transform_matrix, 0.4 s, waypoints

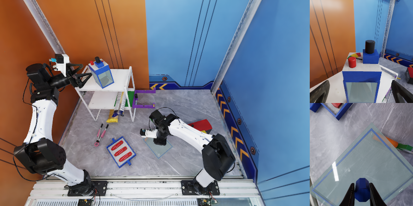R 227 -74 109, 4 25 -97, 99 -11 2, 22. L 446 288 462, 68 -73 -1, -73 -68 0, 97. Camera -125 -63 879, 64 0 -76, -1 -100 -1
right matrix: 0.106 0.993 0.043 0.227 0.962 -0.113 0.247 -0.074 0.250 0.015 -0.968 0.109; gripper: 0.022
left matrix: 0.003 -0.735 0.678 0.446 -0.009 -0.678 -0.735 0.288 1.000 -0.004 -0.009 0.462; gripper: 0.097

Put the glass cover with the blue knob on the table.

right matrix: 0.078 0.997 0.021 0.232 0.958 -0.081 0.274 -0.140 0.274 -0.001 -0.962 0.091; gripper: 0.000
left matrix: 0.003 -0.735 0.678 0.446 -0.009 -0.678 -0.735 0.288 1.000 -0.004 -0.009 0.461
